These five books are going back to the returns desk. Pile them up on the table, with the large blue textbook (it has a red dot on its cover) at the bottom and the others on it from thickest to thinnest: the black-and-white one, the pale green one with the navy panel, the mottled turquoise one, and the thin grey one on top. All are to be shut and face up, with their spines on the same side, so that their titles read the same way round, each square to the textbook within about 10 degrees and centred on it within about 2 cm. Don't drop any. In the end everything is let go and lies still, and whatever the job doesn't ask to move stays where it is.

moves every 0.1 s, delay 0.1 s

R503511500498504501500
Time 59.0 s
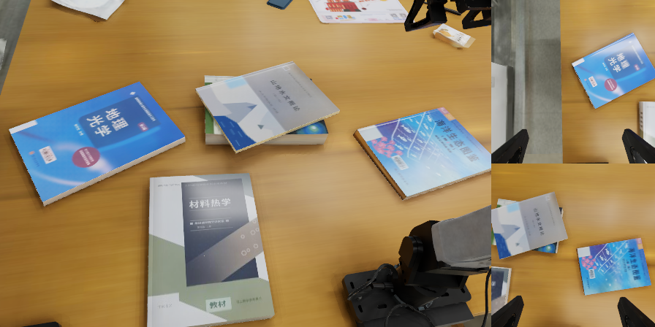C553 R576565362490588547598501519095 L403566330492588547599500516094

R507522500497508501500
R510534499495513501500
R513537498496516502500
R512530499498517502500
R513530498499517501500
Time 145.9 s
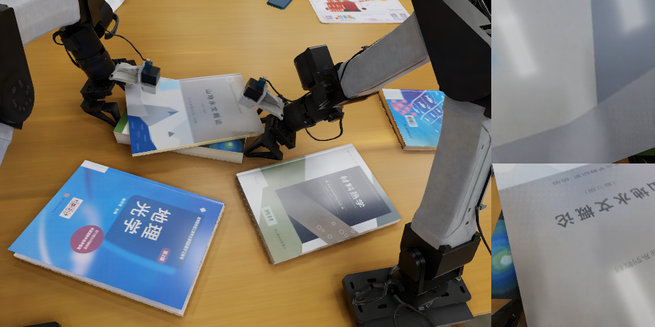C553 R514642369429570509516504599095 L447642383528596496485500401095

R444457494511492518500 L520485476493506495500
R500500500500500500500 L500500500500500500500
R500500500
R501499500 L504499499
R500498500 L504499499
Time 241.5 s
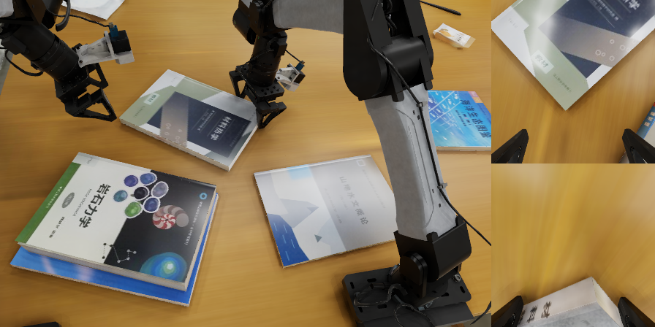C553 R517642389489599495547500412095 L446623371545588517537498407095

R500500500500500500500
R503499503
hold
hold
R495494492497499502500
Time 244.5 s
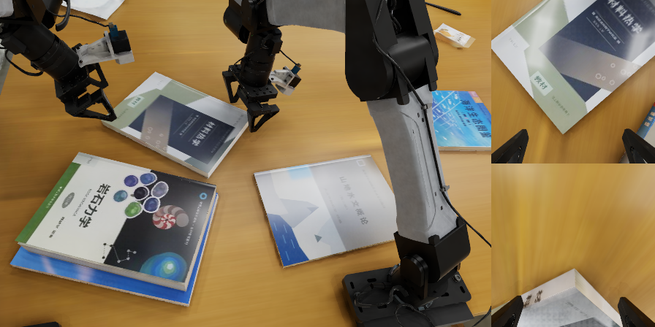C553 R512636382488599492544498410095 L446623371545588517537498407095

hold
R500503500
R499503500
R499503500
R500503500
R500503500
R500503500
R500503500
R500503500
R499503500
R499503500
R500503500
R500503500
R500503499
R500503499
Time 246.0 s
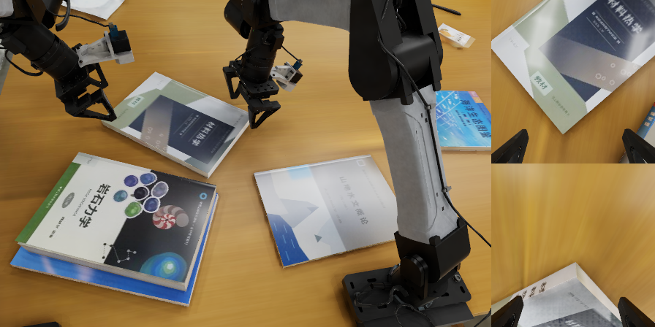C553 R512635382488599493544499410095 L446623371545588517537498407095

R501503499
R501494499 L499501500
R501486498
R500486498500495500500 L499502500
R500487499500490502500 L499502500
R500490500501483504500 L499503500
R500491499501477505500 L499503500
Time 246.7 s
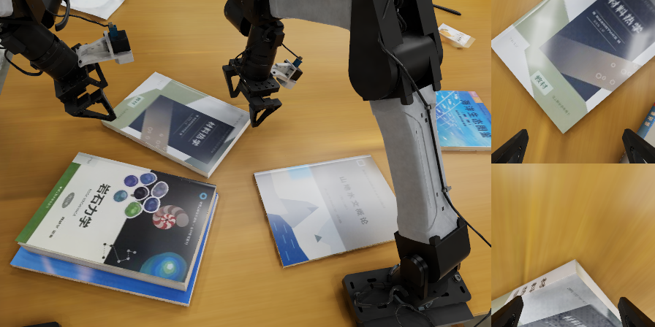C553 R512634382488599492549499413095 L446623371545588517538498407095

R500492500502474507500 L498504500
R499492500502472508500 L498504500
R498493499502471508500 L498505500500500501500
R498494499502470509500 L499506500
R497494498503470509500 L499506500
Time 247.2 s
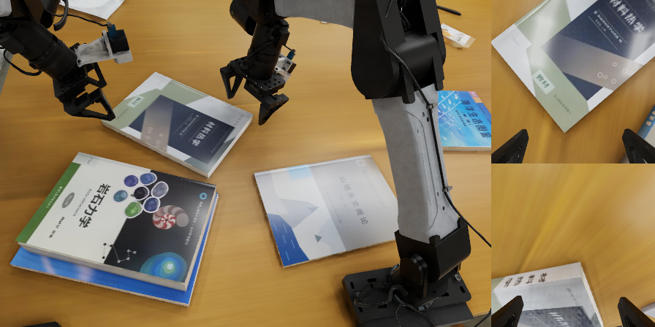C553 R513634382484598490573505432095 L445623372544588517538499407095

R498495498503470509500 L499507499
R498495498503470510500 L499507498
R498495497503470510500 L498508498
R498495497503470510500 L498508498
R498495497504470510500 L498509498
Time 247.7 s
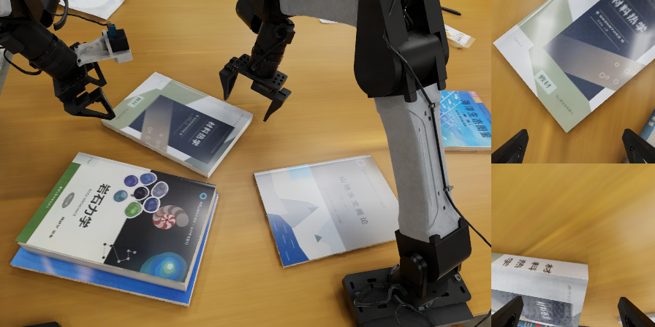C553 R513633383479597488591515461095 L445623372544588518538500408095

R498494496504470510500 L498510498
R498494496504470511500 L498510498
R498494496504470511500 L498511497
R498494496505471511500 L498511497
R497495496505471511500 L498512497
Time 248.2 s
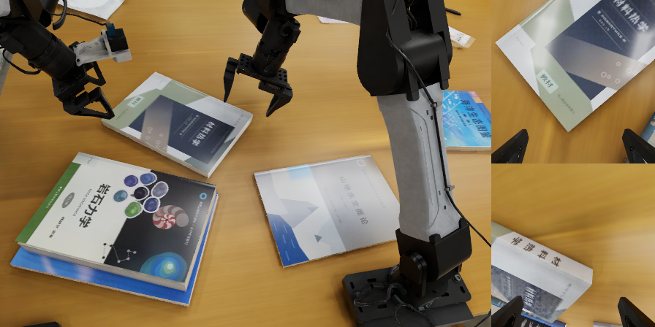C553 R514632383474595485596525494095 L445623373544588519538501408095

R497495496505471512500 L498512497
R496494496506471512500 L498513496
R497494496506471513500 L498514496
R497494496506471513500 L498514496
R496494496507471513500 L498515496
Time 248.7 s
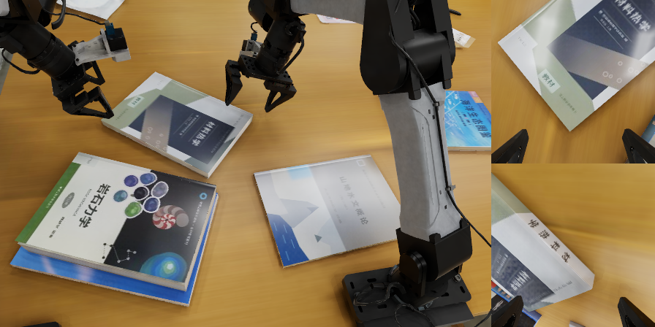C553 R514632383469594483590535527095 L444623373544588520538502408095

R496493496507471513500 L498515495497500501500
R496494496507472514500 L498516495497500501500
R496493496507472514500 L498517495497500501500
R496494496508472514500 L498516495496500500500
R496494496508472514500 L498516495496500500500
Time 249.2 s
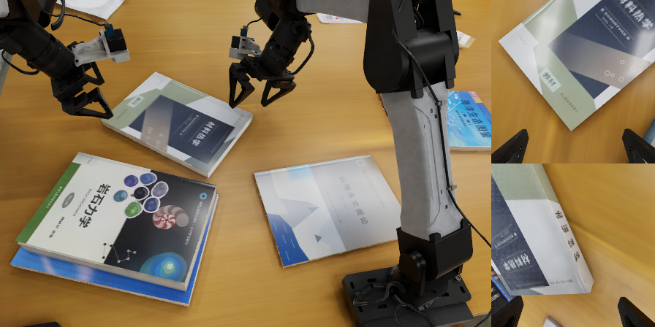C553 R515631384464591482572540557095 L444624373544588520538502408095

R495495495508472514500 L498516495496500500500
R495495495508473515500 L498516495496500500500
R495495496509473515500 L499517495496500500500
R496497495509473515500 L499517495496501500500
R495497496510473516500 L499518495496501500500
